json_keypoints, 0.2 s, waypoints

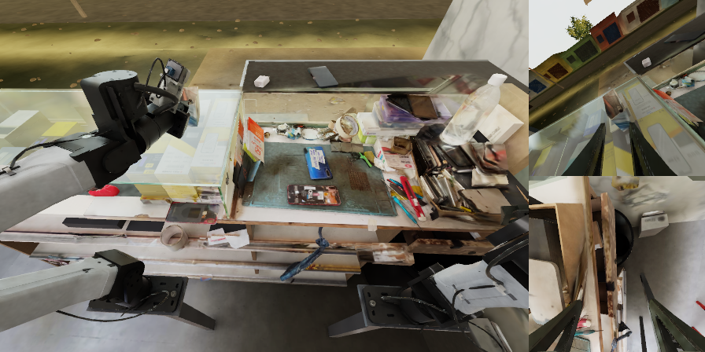R 119 -544 81, 20 -26 -94, -98 3 -22, 89. L 359 228 283, 98 -8 -19, -17 -86 -48, 32. Camera -90 -1 549, 64 5 -77, 5 -100 -2
{"right": {"points": [94.7, -513.0, 194.8, 172.2, -546.2, 93.3, 65.3, -542.6, 69.7]}, "left": {"points": [241.3, 238.2, 306.0, 354.2, 205.8, 270.3, 363.0, 250.8, 295.4]}}

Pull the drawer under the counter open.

{"right": {"points": [89.5, -521.2, 177.0, 172.6, -552.2, 79.1, 66.1, -551.4, 50.5]}, "left": {"points": [241.2, 238.5, 306.1, 354.1, 206.2, 270.4, 362.9, 250.8, 295.2]}}
